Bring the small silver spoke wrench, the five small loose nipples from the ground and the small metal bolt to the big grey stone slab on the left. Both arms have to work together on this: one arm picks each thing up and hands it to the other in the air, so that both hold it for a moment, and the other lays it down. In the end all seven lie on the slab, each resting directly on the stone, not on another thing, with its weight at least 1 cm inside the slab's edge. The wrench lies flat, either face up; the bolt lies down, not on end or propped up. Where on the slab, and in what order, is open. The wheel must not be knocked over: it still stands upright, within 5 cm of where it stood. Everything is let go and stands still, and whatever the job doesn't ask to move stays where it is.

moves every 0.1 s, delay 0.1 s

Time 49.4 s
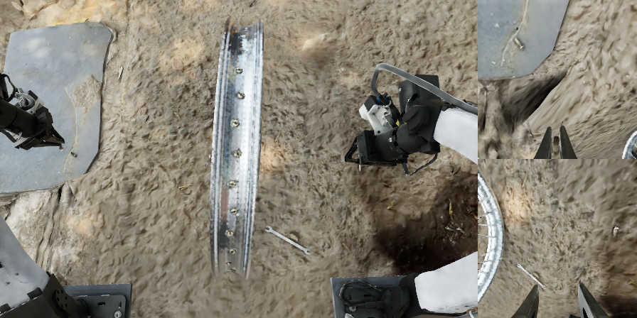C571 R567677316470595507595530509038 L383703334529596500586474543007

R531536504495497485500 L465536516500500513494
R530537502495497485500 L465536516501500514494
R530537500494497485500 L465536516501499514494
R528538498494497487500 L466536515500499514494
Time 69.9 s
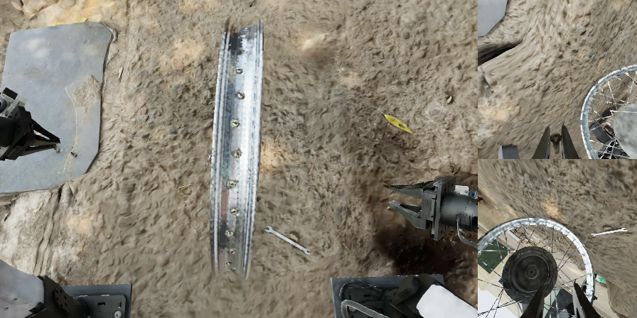C571 R577658288440571537506550414027 L397672322548587514575451544009

R540524500486509490500 L471541507495504510491
R542523501486510490500 L471541507495503510491
R543523501486510490500 L471541507496503510491
R543523500486511490500 L471541506496503510491
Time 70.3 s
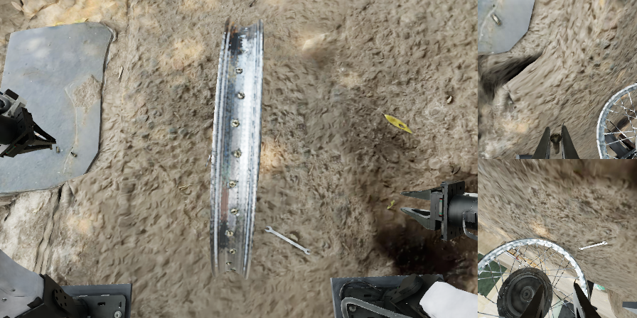C571 R586666288449580532504540408027 L390682325541590512580458543009

R543523500486511490500 L470541506496503510491
R543523499486512490500 L470540507496502511491
R544523498486512490500 L470540507496502511491
R544523497486513490500 L470540506496502511491
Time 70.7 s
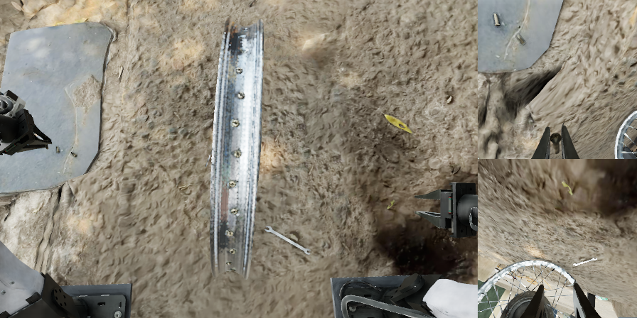C571 R598673288459588526499528404027 L381692330532594510584467543009

R544523497486513489500 L469541506496501511491
R544524497486513489500 L469541505497501511491
R544524496486514489500 L470540505497501511491
R544525495487514489500 L470540505497500511491
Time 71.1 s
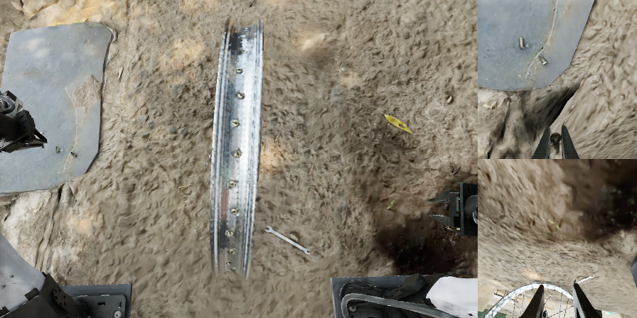C571 R610682287472594518490516402027 L370704335521597511587476542009

R543525494487515489500 L470540506497500511491
R542525494488515489500 L470541505497500511491
R542526493488515489500 L470541505498499511491
R541527492488514489500 L470541504498499511491
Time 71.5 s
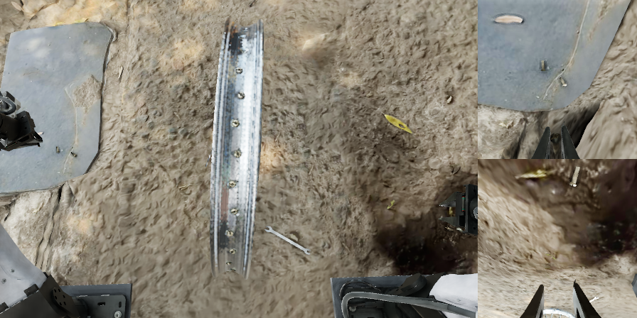C571 R620690286483598512482509402027 L362713339512599512589484543009

R539529491489514489500 L470541503498498511491
R536531491490513490500 L472543503498498511491
R531532490490513491500 L475543501498498510491
R523523492492510494500 L483534497497498507491
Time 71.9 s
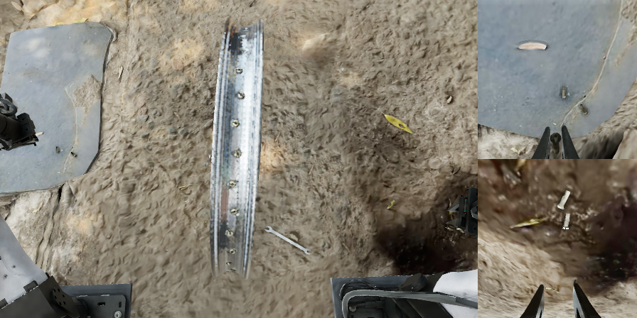C571 R629701284494600505472503404027 L352724344500599515589493544009

R517521493494508495500 L487532495497499506491
R516520496496507495500 L488529497498499505491
R514521496496506496500 L489529497498499505491
R511519494496506498500 L492529494497499504491
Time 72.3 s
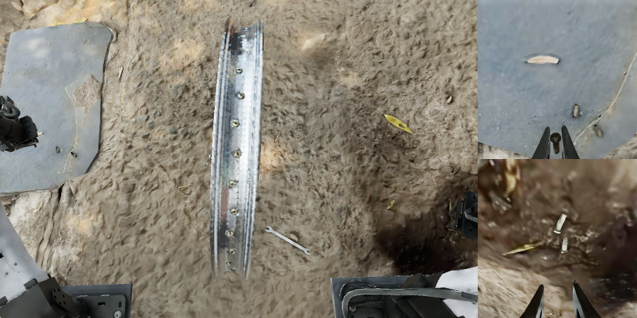C571 R632707284497600502470501405027 L349730345496599516589496545009

R511514496497505498500 L495525492497499503491
R511511497498505498500 L496522492497499503491
R510511498498504498500 L496520493497499502491
R509512498498504498500 L497521493497499502491
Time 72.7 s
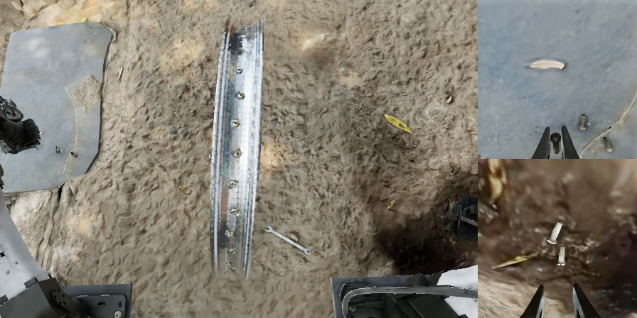C571 R632709283498600502469501405027 L348733345495599516589497545009

R508512498498504498500 L498522491497499502491
R508512498498504498500 L500523489497499501491
R507511497498504499500 L499522490497499501491
R506508497498504499500 L500519490497499501491
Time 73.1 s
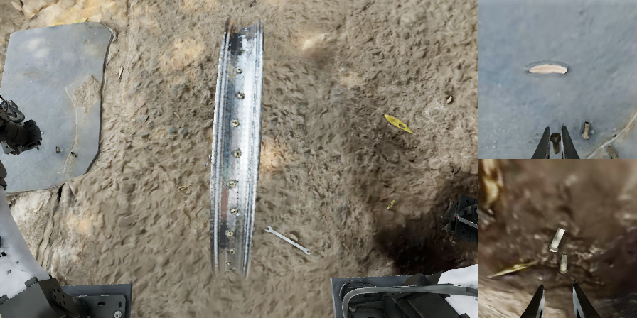C571 R632712283498600502469501405027 L348736345494598517589498545009

R507506498498504499500 L500516492497499501491
R508504498498504498500 L500513492497499501491
R508504498498504498500 L500513492497499501491
R508504498498504498500 L501514491497499501491
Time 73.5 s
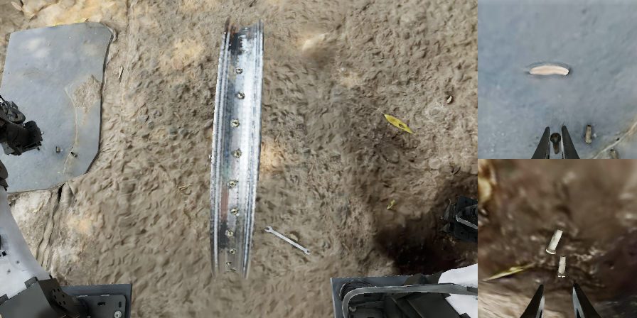C571 R632713283498600501468500405027 L347737345494598517589498545009

R507504498498504498500 L501514491497499501491
R506503498498503499500 L501512492497499501491
R504502499 L501509493
R503501499 L500504496
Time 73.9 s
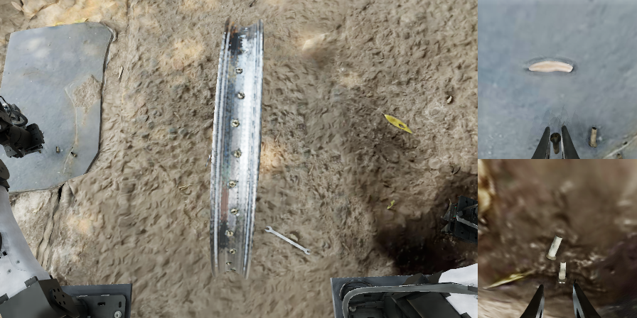C571 R634714283500600500466500406027 L348740343493599514589499546009

hold
hold
hold
hold
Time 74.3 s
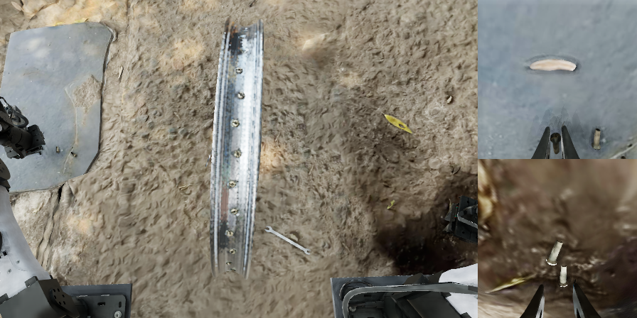C571 R634714283500600499465499406027 L347740343493599514589500546009

R499504501 L501504499
R500507501 L502507498
R499507500 L502507498
R500505501 L502506497
R501503502 L502504498499500499517
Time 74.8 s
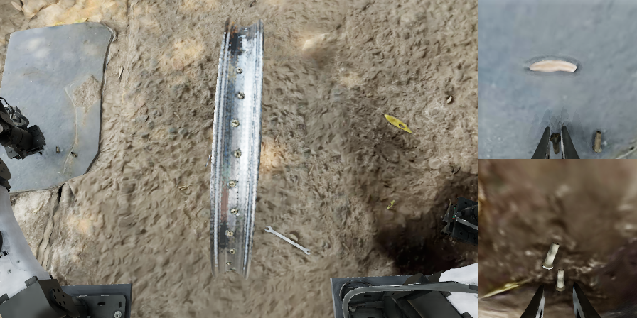C571 R634715282499600499465498406027 L347741343492599514589500546009

R501503502 L502503498500500499517
R501503502 L501503499500500499513
R501503502 L501503499
R501503502 L502503498
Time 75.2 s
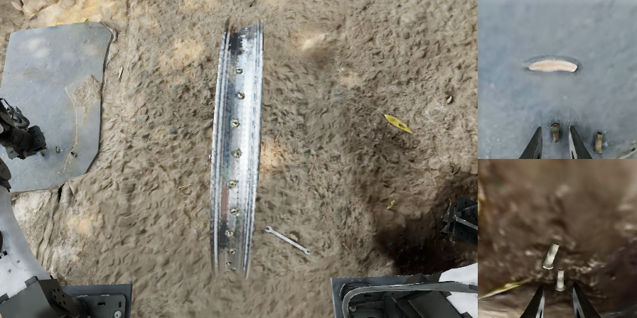C571 R634715282499600499465498406027 L347741343493599514589500546025

R501503502
R501503502501500499472
R501503502501500499472
R498503499500500500491
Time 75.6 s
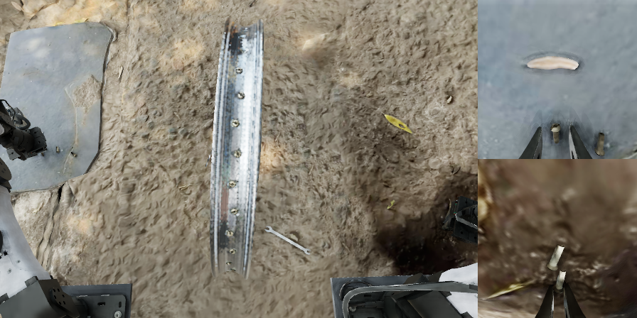C571 R635715283500600500465500406009 L348742343493599514589500546025

R497503498500500501491
R497503498500500501491
R497503498 L500494502
R497503498 L499490503
R495493500501499502491 L498482504
R492483501501498503491 L495474508
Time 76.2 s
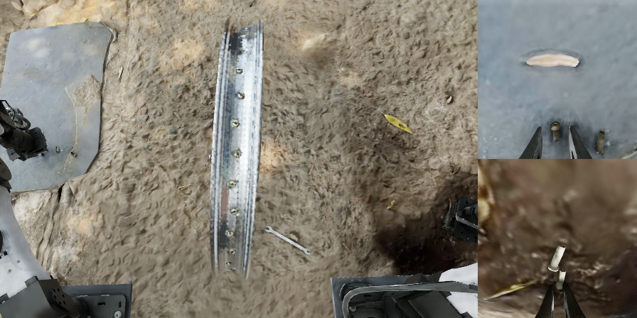C571 R635715283500600500465500406009 L348742342494599512589500546025

R484471504504495505491 L495467510
R481459510508493506491 L493459513503501502500
R482453517512491506491 L493454514504501502500
R471450520516488509491 L502441511504502498500
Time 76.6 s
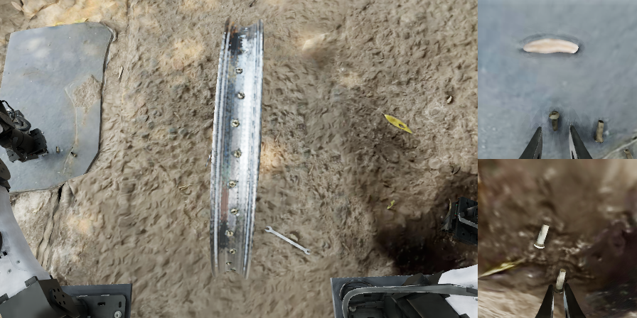C571 R630707282493600500467498406009 L349739340496599509589500546025

R459448521518485512491 L513432505503504494500
R450446523521483513491 L525426501504505490500
R448445526523482513491 L532425501506506488500
R445446525524482513491 L539428499506507486500
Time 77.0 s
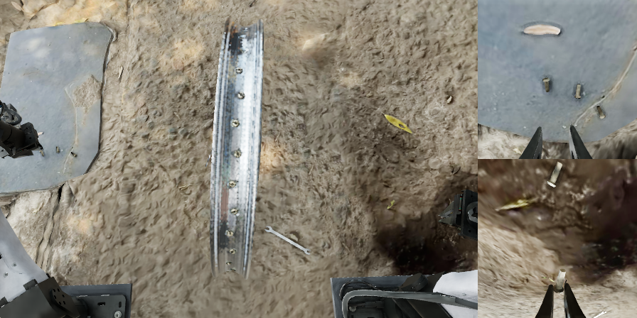C571 R616691286478597514480510403009 L357720336508599508589489545025

R443448524525482513491 L543431496507507485500
R441448522526482513491 L546434495508506485500
R440448520526482513491 L549433496508506485500
R440447519526482513491 L550432497509505485500
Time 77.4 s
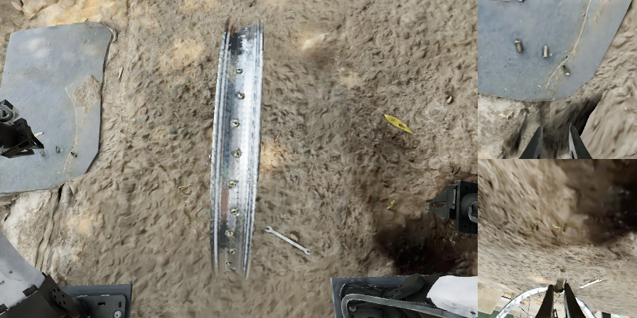C571 R600677291464589528493527404009 L370704330525596508586474543025

R440447517526483513491 L550432497510505485500
R439447515526483513491 L549432495511504485500
R438447512526482512491 L549433494511503486500
R437446510526482512491 L549433492511502486500
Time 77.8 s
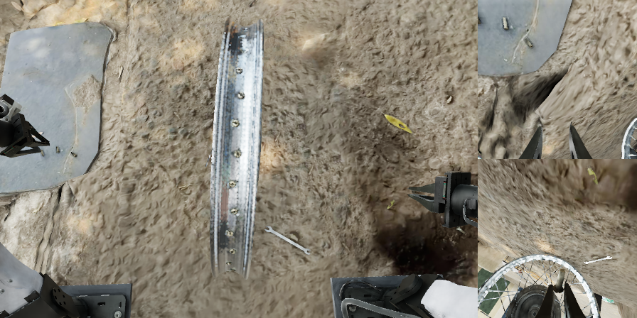C571 R586664295452579538503545411009 L382689326538592512582461541025

R437446508525481512491 L550433491511502486500
R437445505523481512491 L551434490512501486500
R437445502521481512491 L551435489512500486500
R437443499520481512491 L552436487511499485500
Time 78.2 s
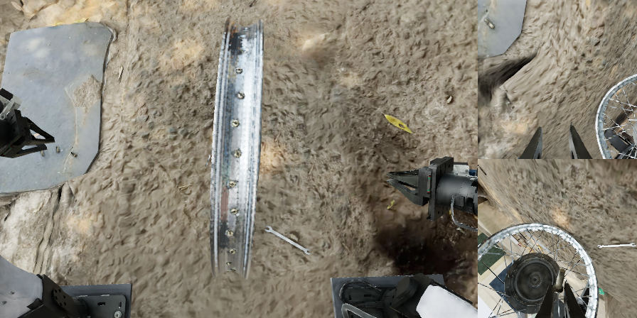C571 R569650298439567543517564425009 L396671321549585519576447537025

R438441497519481512491 L551436486511498485500
R440438495519481512491 L552437485511498485500
R441434495519481511491 L552438483512499485500
R442432490518481512491 L553439482512499485500
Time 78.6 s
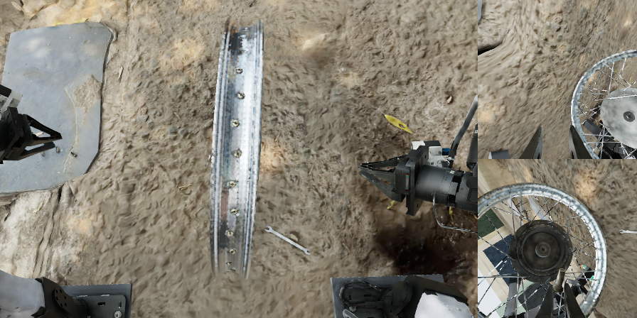C571 R548633298425553539528579445009 L411652315560575529567433533025

R444432486516482513491 L552440480512499484500
R446433481515482514491 L552440479511500484500
R448433478514482514491 L552440477511501484500
R450433473512481515491 L551440477512502484500
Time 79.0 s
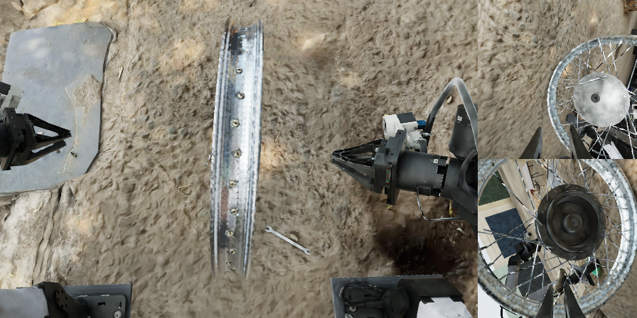C571 R531616296414539532528590466009 L425635309568563537558422525025

R452432470512481515491 L550440476512503484500
R455434468512481516491 L549440475511504484500
R458435466512481516491 L548440473510505484500
R462441466511481516491 L546440472510507485500
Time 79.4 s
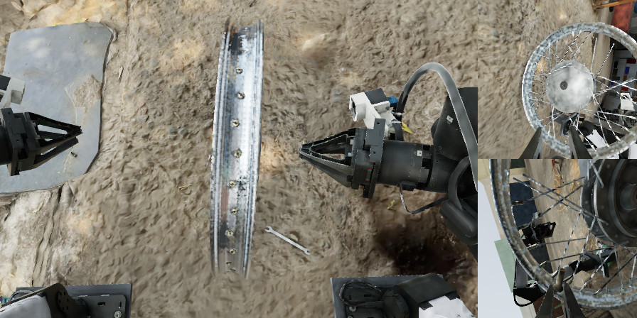C571 R516598290404521520518597486009 L439617303576549542549414512025

R465444466511480515491 L544440471510508486500
R471456470509482513491 L538445474510508488500
R476463473508483511491 L533447476510508489500
R479467474508485510491 L529449477509508491500
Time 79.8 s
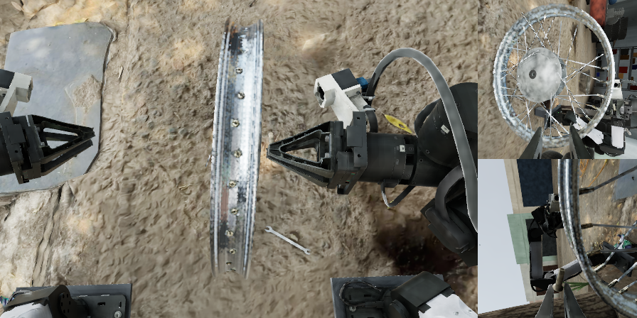C571 R506588286401508508507600497009 L449605297583539540542409503025

R479469475510485509491 L528450476509508492500
R480470475511485509491 L528451475510509493500
R481472476512485510491 L527452472510509493500
R480475476512486510491 L527453471509509493500
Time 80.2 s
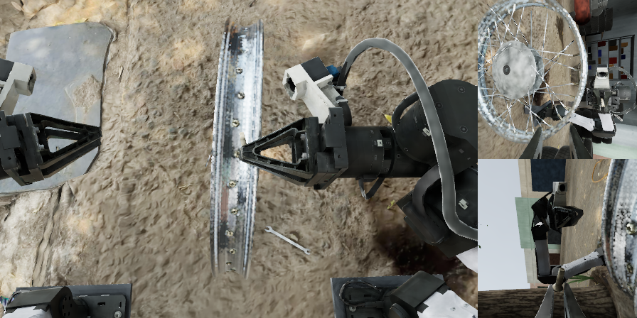C571 R498582283400498497498600508009 L457593292588531537537407492025

R480478476512486509491 L527454470509509494500
R480480478513487508491 L527455469508509494500
R488482481510490506491 L518467476505506496500
R488483481510491506491 L517473480504504496500
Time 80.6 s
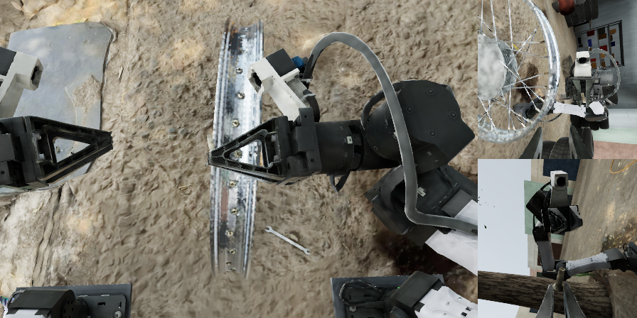C571 R490580281401492487490598515009 L465581285592524530530406482025

R488482481511492507491 L517476483504503496500
R486482481511492507491 L518477482504503496500
R488485484510493506491 L514480483502501497500
R491484485510494505491 L511484487502501498500
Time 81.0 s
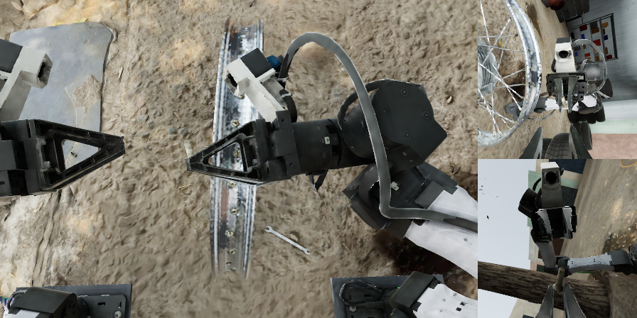C571 R485579279403488480484597519009 L471576281594520526526406477025

R495484486509495505492 L507487490
R496482485509496505492 L506486491504500498500
R496482485508497504492 L507486492505500498500
R495482485508497504492 L508486491504500497500
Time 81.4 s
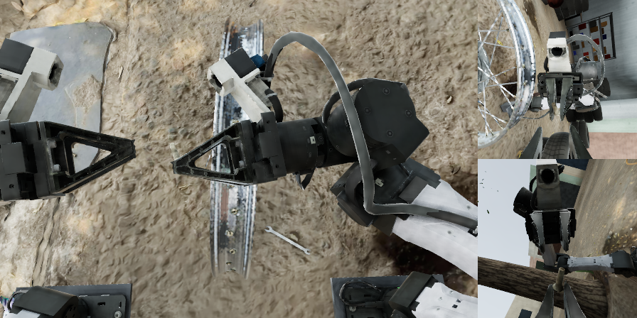C571 R482578278403488478483596522009 L474574281595519526525406477025

R494482487507498504491 L507488492504499497500
R494484489507498504492 L507490492503499498500
R495485489506499504492 L505494493
R498485490506499504492 L503496494
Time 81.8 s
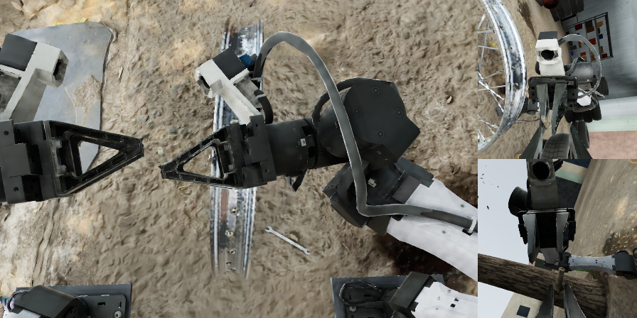C571 R480578276404488476482596523009 L476572280595517526524406476025

R501485490506499504492 L501496495
R502484491506499504492 L500495495503500499500
R502484491505499503492 L500496494503500499500
R502484490505499503492 L500496494503500499500
